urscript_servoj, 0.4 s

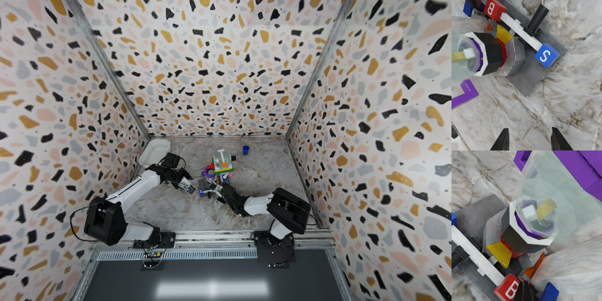R joints 57 89 27 29 21 -18, 258 -25 77, 74 45 -50, 67 -59 45, 0. L joints -20 81 56 -44 19 110, 272 146 126, 23 -44 -87, -66 58 -47, 39. Camera -138 -48 898, 64 -2 -77, -1 -100 1
servoj([0.9919, 1.5538, 0.4792, 0.4984, 0.3723, -0.3067]) # right
rq_move(255) # right
servoj([-0.3449, 1.4068, 0.9810, -0.7595, 0.3336, 1.9172]) # left
rq_move(151) # left

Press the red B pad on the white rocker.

servoj([0.9914, 1.5578, 0.4745, 0.5035, 0.3728, -0.3082]) # right
servoj([-0.3449, 1.4015, 0.9842, -0.7614, 0.3348, 1.9190]) # left
rq_move(146) # left
